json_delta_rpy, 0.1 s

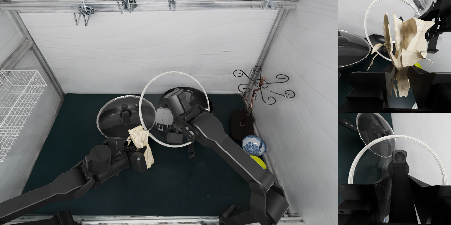R 339 -97 330, 77 19 -61, 63 -18 75, 27. L 230 25 263, 69 -66 -30, -51 -73 46, 18. Camera -136 -66 890, 65 -2 -76, -2 -100 0

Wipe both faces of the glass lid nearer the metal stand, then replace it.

{"right": {"position": {"x": 4.9, "y": -1.1, "z": -1.7}, "rotation": {"roll": 0.9, "pitch": 0.8, "yaw": -1.5}, "grip": 0.00}, "left": {"position": {"x": -1.3, "y": -1.1, "z": -3.6}, "rotation": {"roll": 2.6, "pitch": -0.2, "yaw": -1.1}, "grip": 0.00}}
